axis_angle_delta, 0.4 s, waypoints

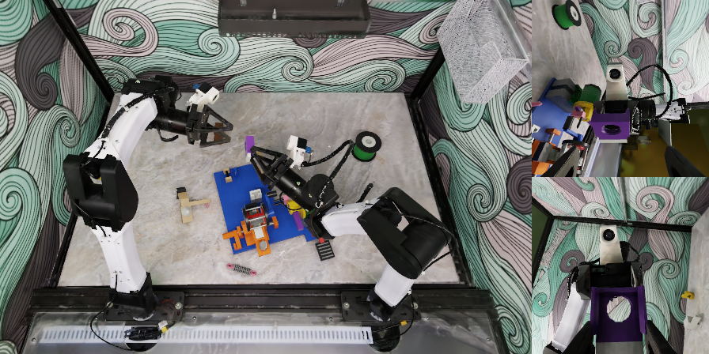R 325 23 244, 59 77 23, 19 15 -97, 43. L 364 90 276, -13 -97 -19, -24 -16 96, 74. Camera -90 0 890, 48 -1 -88, 0 -100 1

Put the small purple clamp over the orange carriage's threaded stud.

right position: 0.1 0.1 1.0; rotation: 0.57 -0.82 -0.02 1.8; gripper: 0.0
left position: 0.1 0.0 -0.1; rotation: 0.77 -0.60 -0.23 0.5; gripper: 7.3
